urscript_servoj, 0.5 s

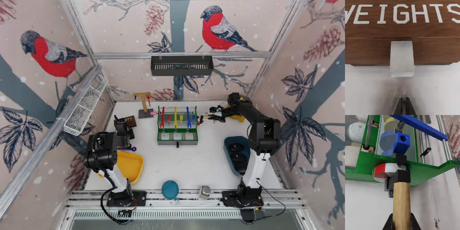R joints -1 115 94 -49 -47 -91, 447 -189 138, 23 74 -64, 94 0 34, 18. L joints 9 99 39 18 -5 -5, 403 384 23, 70 20 -68, 28 -96 0, 6. Camera -150 55 848, 66 1 -75, 0 -100 -1
servoj([-0.0211, 2.0123, 1.6437, -0.8612, -0.8257, -1.5906]) # right
rq_move(206) # right
servoj([0.1513, 1.7343, 0.6786, 0.3106, -0.0878, -0.0832]) # left
rq_move(239) # left

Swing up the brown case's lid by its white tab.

rq_move(243) # right
servoj([0.1722, 1.7791, 0.8218, 0.1983, -0.0809, -0.0601]) # left
rq_move(238) # left
